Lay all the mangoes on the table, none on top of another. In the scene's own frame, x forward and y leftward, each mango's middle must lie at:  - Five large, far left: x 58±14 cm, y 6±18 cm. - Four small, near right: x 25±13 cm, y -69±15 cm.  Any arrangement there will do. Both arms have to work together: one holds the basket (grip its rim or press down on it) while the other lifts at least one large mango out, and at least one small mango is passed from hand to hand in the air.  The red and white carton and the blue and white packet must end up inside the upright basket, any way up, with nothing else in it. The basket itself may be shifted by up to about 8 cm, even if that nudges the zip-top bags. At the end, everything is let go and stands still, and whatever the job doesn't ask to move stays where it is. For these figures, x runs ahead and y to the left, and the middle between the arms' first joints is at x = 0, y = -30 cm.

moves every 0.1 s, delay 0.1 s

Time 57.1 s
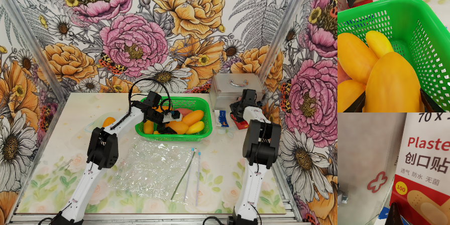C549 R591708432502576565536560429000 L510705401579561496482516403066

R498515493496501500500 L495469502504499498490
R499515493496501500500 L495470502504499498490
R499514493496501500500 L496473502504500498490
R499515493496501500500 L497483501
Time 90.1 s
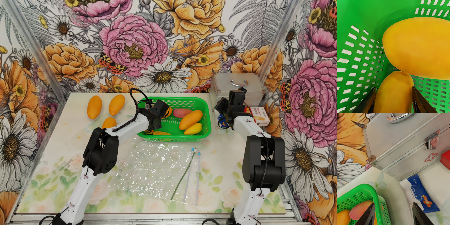C549 R567683420499557582584545470058 L475712415481578559598509520052

R477459496529490482514 L506509502498503499460
R478459495529491482508 L506508501498503499463
R478458494529491481500 L503518494495503500484
R478457493528491481500 L502517491495502501500
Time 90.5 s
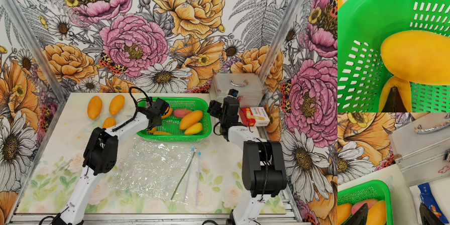C549 R559679418496539592593535489075 L476709417483576562598507519001

R477457491527491481500 L502516491495502501500
R476457489526491480500 L501510490494502501500
R475459487526491480500 L501504489494502501500
R475461485525490480500 L504489488493504497500
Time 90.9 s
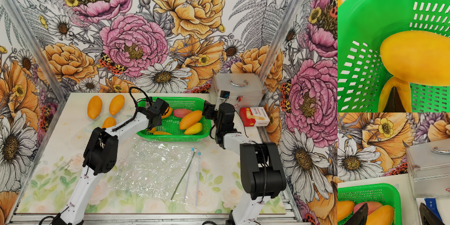C549 R551673417491520598599515506075 L476710417483576562598507519000

R475463484524490480500 L507475487493506493500
R482467487519492485500 L507475488494506493500
R480468486518490485500 L511464490494509488500
R477470485518489484500 L514451493495511483500
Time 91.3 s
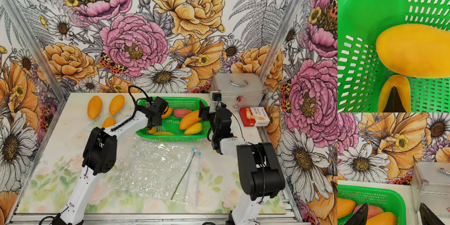C549 R546669415486508599599499514075 L477709415488581558599504514000

R472473482518487481500 L517444497496513478500
R468473480519485480500 L519438499497514475500
R468474480519484480500 L520438500499515473500
R469475479519483481500 L521441499499515473500
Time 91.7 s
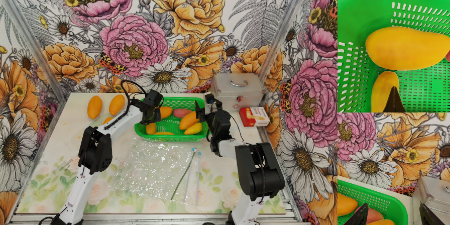C549 R539664412474498597594477525075 L481701415513585550599483504000

R470477479520482481500 L520444495499516473500
R469480479520482482500 L521443494500516472500
R470483479520482482500 L520441489501516472500
R470489479520483482500 L519439486502516471500
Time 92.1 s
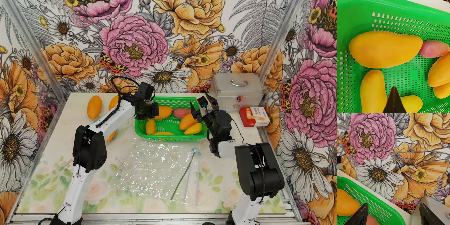C549 R532658409460488591585459532075 L484695415535583543593464496000

R471495480520484482500 L517441478501517471500
R471499481519485482500 L515444473500517471500
R472499481520486482500 L513446467500518472500
R473497480521487482500 L512446464500518472500
